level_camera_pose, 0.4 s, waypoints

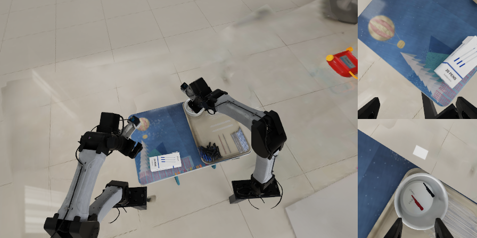R 61 799 555, -24 81 53, 70 -24 68, 40. L -220 749 309, 23 91 34, 83 0 -56, 93. Camera 933, -2 87 49, 100 2 0
R515700389476581553570476568040 L445687327523591534583500444093

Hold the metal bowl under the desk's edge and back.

R527690382477583550567476570050
